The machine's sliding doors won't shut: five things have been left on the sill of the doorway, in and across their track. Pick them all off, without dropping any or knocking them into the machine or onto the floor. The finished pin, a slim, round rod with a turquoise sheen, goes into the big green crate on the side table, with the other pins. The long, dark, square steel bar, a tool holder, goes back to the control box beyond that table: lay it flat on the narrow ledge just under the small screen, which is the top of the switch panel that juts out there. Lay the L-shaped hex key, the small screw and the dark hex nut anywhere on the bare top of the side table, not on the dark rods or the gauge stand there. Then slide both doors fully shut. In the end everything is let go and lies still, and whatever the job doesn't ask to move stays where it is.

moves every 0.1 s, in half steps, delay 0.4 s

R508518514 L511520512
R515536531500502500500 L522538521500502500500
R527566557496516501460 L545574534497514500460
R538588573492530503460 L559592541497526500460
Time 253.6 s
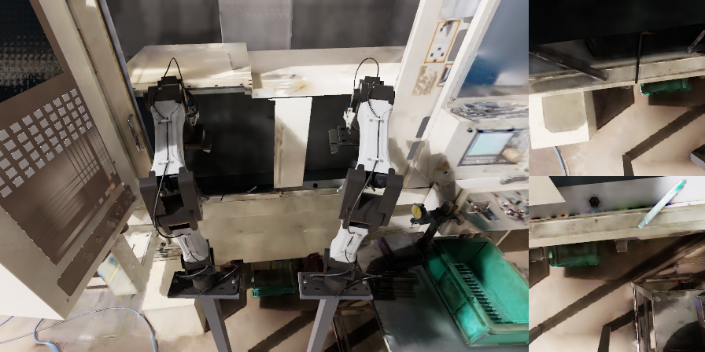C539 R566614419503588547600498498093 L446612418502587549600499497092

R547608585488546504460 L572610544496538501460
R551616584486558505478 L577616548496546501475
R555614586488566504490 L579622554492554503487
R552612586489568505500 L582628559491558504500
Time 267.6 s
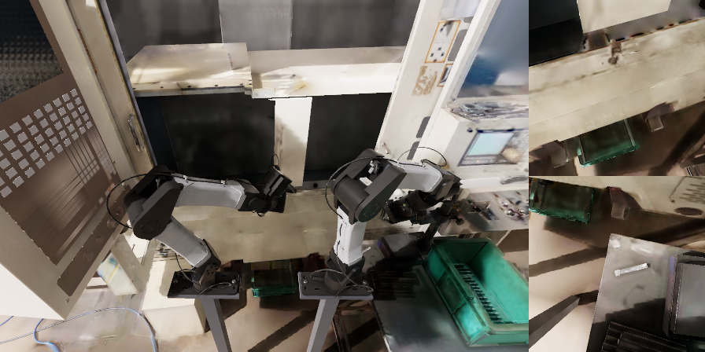C539 R597662398486590541596501529039 L502655413516562577598498481044

R434502641490500500500 L338420504519460513500
R434500644492498499500 L343412505519462513500
R436502643492498499500 L350402505521466512500
R437504635493498497500 L355402504518470514500
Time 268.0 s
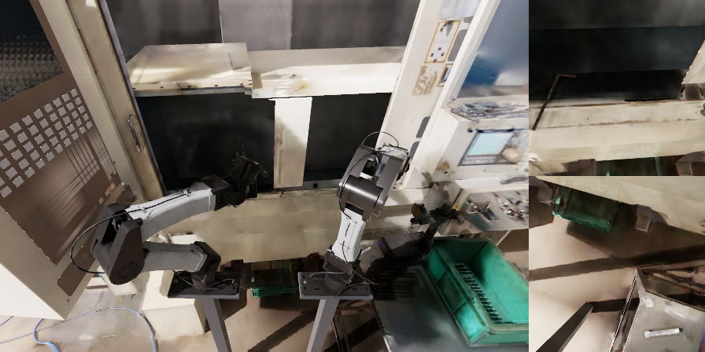C539 R580665421479592533592507539039 L475642416495552585599495509044

R437506625493496497500 L361402502518474514500
R446508593495500496500 L366398503517478517500
R458510568 L370402505516478518500
R477504534498506497500 L377414510510482517500
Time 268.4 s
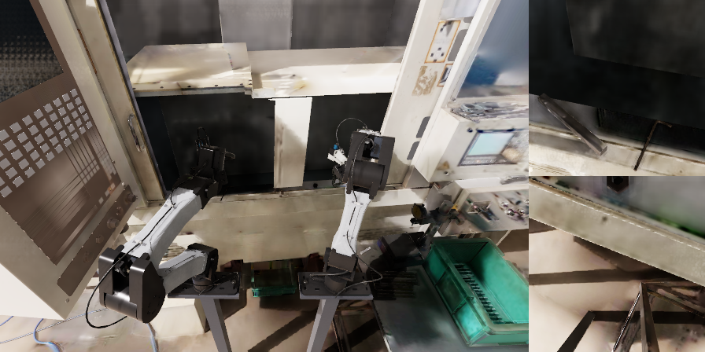C539 R568667445477594526588509546039 L446629417468542585593496537044

R493496517499506498500 L382422514509484516500
R501492509 L410438518507492513500
R501492504 L435454520505500511500
R501494504 L471466511503504508500
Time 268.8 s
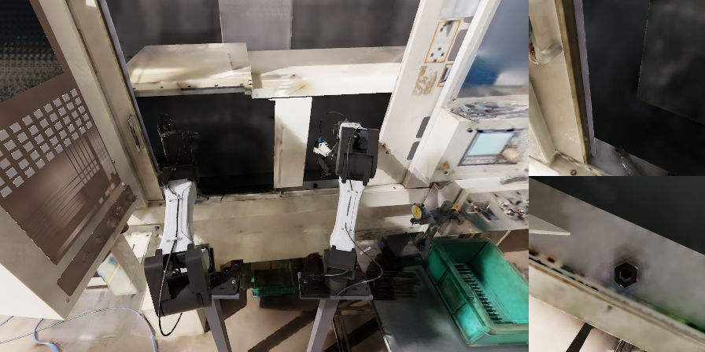C539 R560670458476594523587510548039 L421613417447531579582497557044

R501494504 L492474503503506508500
R500494503 L504470495503506508500
L501470492504504509500
L500470490506502508500
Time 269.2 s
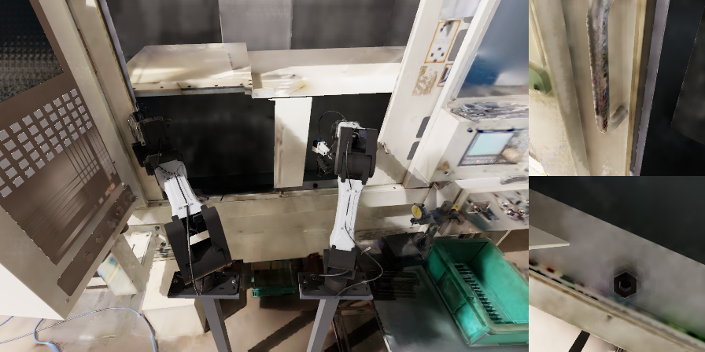C539 R560670459477594523587510548039 L406609422441530575578499562044

L500474490505500506500
L501474492505500506500
L501478494504500505500
L499488496
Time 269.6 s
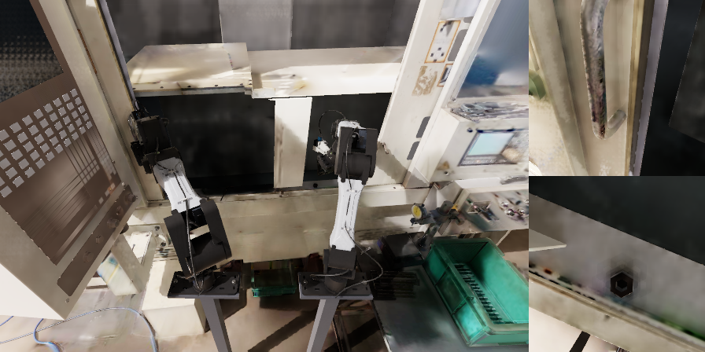C539 R560669459478595524588509546039 L406609422443530576580499560044

hold
hold
hold
hold
